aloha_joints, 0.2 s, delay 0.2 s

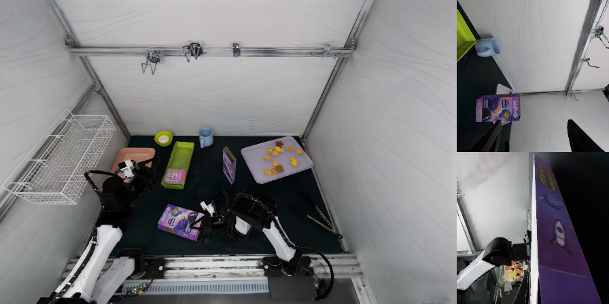R joints 54 128 33 83 -41 82, 157 100 50, -9 99 -14, 2 -14 -99, 5. L joints -3 47 32 12 24 -81, 317 225 303, 89 -44 -6, 0 -14 99, 70. Camera -125 -41 927, 63 -2 -78, -2 -100 1
[-0.053, 0.829, 0.556, 0.206, 0.422, -1.408, 0.75, 0.939, 2.232, 0.584, 1.453, -0.711, 1.428, 0.05]

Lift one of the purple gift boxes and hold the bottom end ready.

[-0.053, 0.829, 0.556, 0.206, 0.422, -1.408, 0.75, 0.929, 2.268, 0.570, 1.523, -0.726, 1.458, 0.00]
